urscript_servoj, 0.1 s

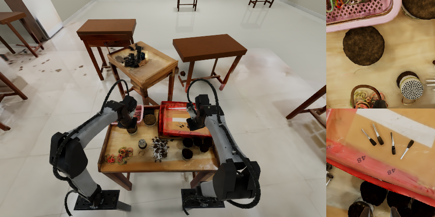R joints 3 83 77 -63 -6 -14, 321 -237 186, 34 12 -93, 31 -95 -1, 22. L joints -25 102 88 -64 -3 -16, 347 119 139, 21 -4 -98, -15 -99 1, 2. Camera -81 -69 816, 65 -1 -76, -1 -100 0
servoj([0.0439, 1.4493, 1.3366, -1.1054, -0.1025, -0.2477]) # right
rq_move(195) # right
servoj([-0.4308, 1.7825, 1.5367, -1.1169, -0.0502, -0.2722]) # left
rq_move(250) # left

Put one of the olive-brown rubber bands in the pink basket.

servoj([-0.3621, 1.8975, 1.6608, -1.1257, -0.0388, -0.1783]) # left
rq_move(255) # left
